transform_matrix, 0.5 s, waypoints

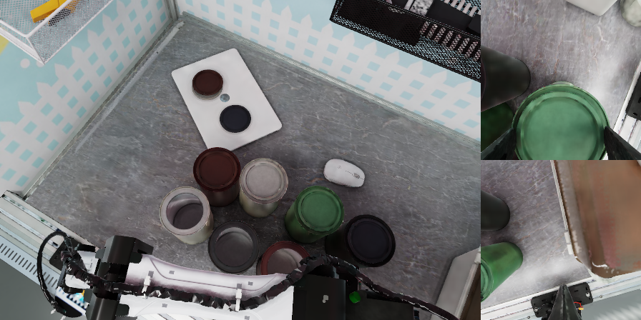R 166 -356 226, 32 -9 -94, -29 -96 0, 0. L 193 -181 155, 15 -37 -92, -93 -37 -1, 87. Camera 135 5 762, 33 17 -93, 48 -88 2
right matrix: 0.902 -0.291 0.320 0.166 -0.275 -0.957 -0.095 -0.356 0.334 -0.003 -0.943 0.226; gripper: 0.000
left matrix: 0.333 -0.930 0.152 0.193 -0.853 -0.366 -0.372 -0.181 0.402 -0.006 -0.916 0.155; gripper: 0.087

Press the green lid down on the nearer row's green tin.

left matrix: 0.333 -0.930 0.153 0.192 -0.851 -0.366 -0.375 -0.183 0.405 -0.005 -0.914 0.154; gripper: 0.100
